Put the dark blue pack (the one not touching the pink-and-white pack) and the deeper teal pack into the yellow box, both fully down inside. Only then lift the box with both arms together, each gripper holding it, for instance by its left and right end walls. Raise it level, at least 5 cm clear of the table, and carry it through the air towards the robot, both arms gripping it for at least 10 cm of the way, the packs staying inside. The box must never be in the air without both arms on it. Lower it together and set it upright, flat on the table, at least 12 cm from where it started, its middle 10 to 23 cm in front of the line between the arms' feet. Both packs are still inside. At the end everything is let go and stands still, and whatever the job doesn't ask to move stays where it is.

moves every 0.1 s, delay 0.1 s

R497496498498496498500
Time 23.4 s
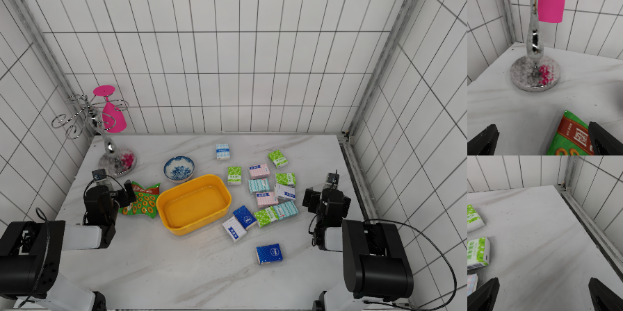C549 R578700380528543586595497470094 L396695385478536591596494526094

R494493495496491497500
R489487491494484495500
R485482489493479493500
R480484486491476491495
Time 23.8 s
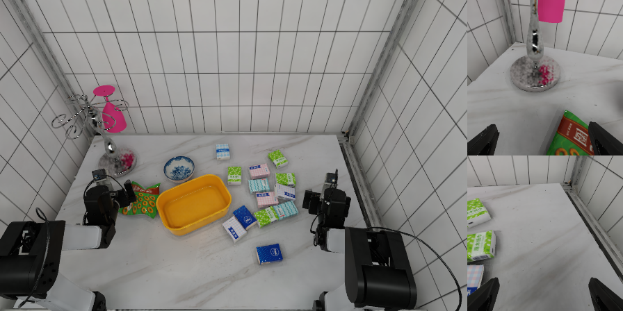C549 R576698378522546586597494478094 L396695385478536591596494526094

R476490484488474491495
R473493483487473491494
R473494482487473491500
R471496479488472490500
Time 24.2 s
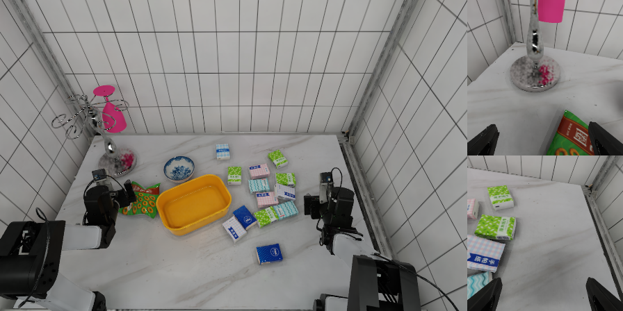C549 R570694372504554584599484505087 L396695385478536591596494526094

R470498477488472491500
R470500476488472491500
R469500476488472491500
R470500476489472491494
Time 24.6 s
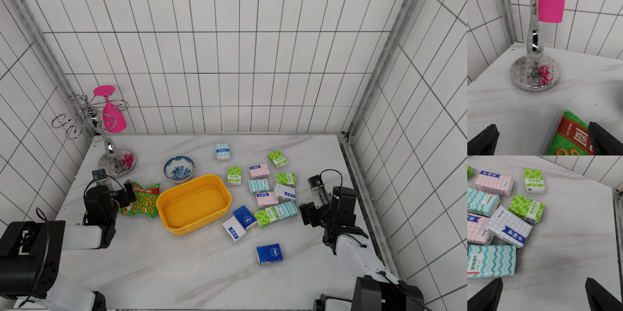C549 R563694366490564576592478531087 L396695385478536591596494526094

R469499475489472491494
R469499474489472491494
R469498474489472492500
R470498474489472492500
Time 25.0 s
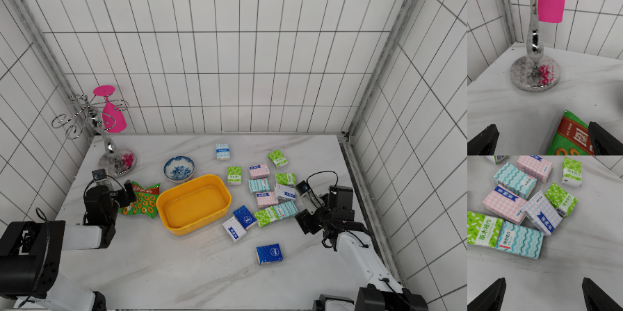C549 R555695359478574564579475556079 L396695385478536591596494526094

R470498473489472492500
R470499472489472492495
R471501471488472492500
R472502470487473492495
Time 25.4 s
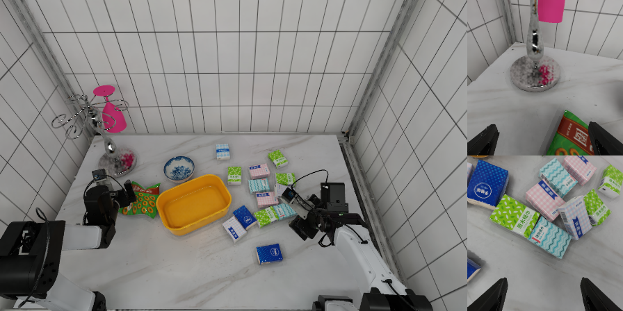C549 R547695353470582549559475577075 L396695385478536591596494526094

R473502470487473492500
R474501470487474492500
R477501470487475492500
R478502470487475491500
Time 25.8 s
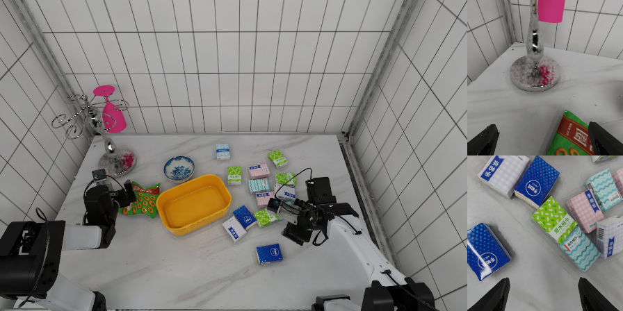C549 R538696346466589531535482592073 L396695385478536591596494526094

R479502470488475490500
R480503470488475490494
R482504470487476490494
R485506473487476490494
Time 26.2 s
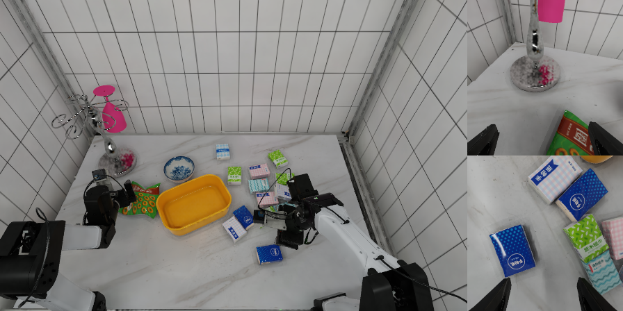C549 R530697339468594513509490599067 L396695385478536591596494526094

R489507476488477490500
R494505481491483492500
R498506485494490495500
R500506488496495497500
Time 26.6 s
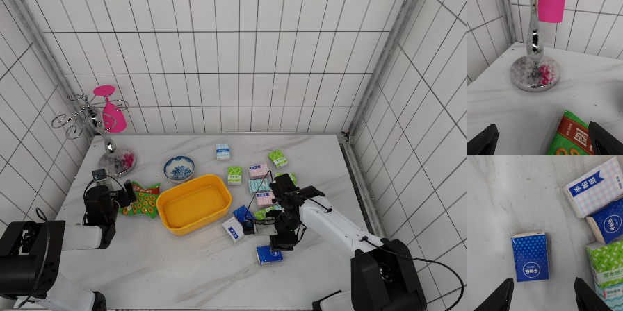C549 R526700335474596500491497600065 L396695385478536591596494526094

R500507490496497498500
R500510490496497498500
R500512489496498498500
R500512489497498498500
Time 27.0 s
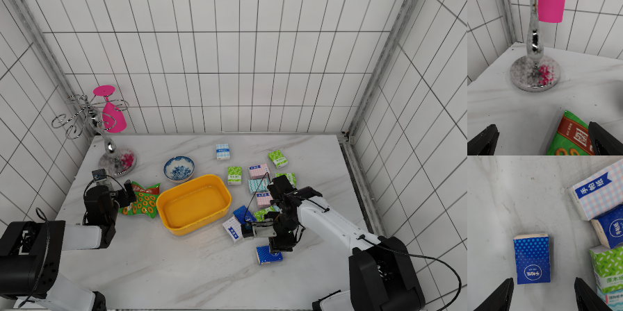C549 R526701335474597499489498599065 L396695385478536591596494526094

R499512490497498499500
R500509492497499499500
R500506493497499499500
R500504492497499499500
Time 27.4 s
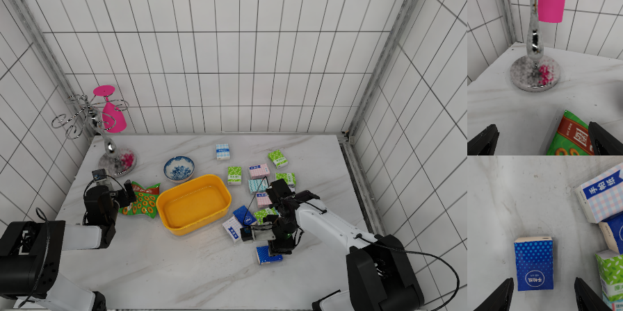C549 R525704334474597499488498599065 L396695385478536591596494526094

R501503492497499499500
R501503491496499499500
R502503491496499498500
R501502491496499499500
